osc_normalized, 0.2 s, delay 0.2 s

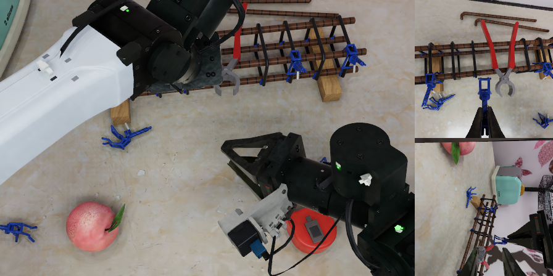R 267 -37 157, 50 80 -34, 19 28 94, 31. L 402 25 179, 56 -9 -83, 1 -99 11, 7. Camera 4 -2 710, 47 0 -88, -1 -100 -1

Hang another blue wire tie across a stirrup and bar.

[0.000, 0.000, 0.000, -0.001, -0.008, 0.001, 0.36, 0.016, 0.000, -0.013, 0.041, -0.028, 0.022, 1.00]
